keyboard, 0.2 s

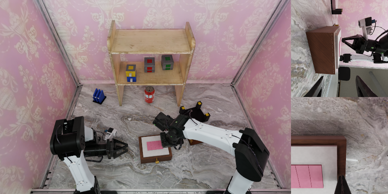R 116 796 355, -3 98 17, 99 1 12, 2. L -107 802 331, 99 8 11, 8 -100 1, 53. Camera 883, 0 77 64, 100 1 0

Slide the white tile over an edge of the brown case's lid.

R> f2 w1 x1 L> x1
